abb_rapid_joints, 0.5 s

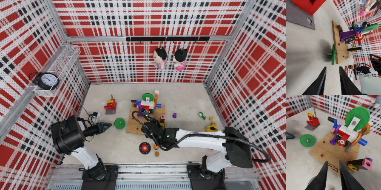R joints 69 88 56 -12 40 21, 242 27 175, 79 28 -54, 43 -89 15, 30. L joints 32 99 36 -24 67 24, 279 293 64, 50 -78 -39, -19 -53 83, 33. Camera -126 56 880, 64 0 -77, -1 -100 0
T_ROB_R: MoveAbsJ [68.9,87.9,55.6,-12.0,39.8,21.5], vmax, fine, tool0;
T_ROB_R: g_MoveTo 29.5;
T_ROB_L: MoveAbsJ [31.7,98.8,35.9,-24.1,67.3,23.6], vmax, fine, tool0;
T_ROB_L: g_MoveTo 33.2;

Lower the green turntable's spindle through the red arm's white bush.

T_ROB_R: MoveAbsJ [63.4,73.9,49.3,-23.0,34.2,21.5], vmax, fine, tool0;
T_ROB_R: g_MoveTo 30.0;
T_ROB_L: MoveAbsJ [32.5,99.4,35.6,-22.7,68.5,25.5], vmax, fine, tool0;
T_ROB_L: g_MoveTo 33.1;
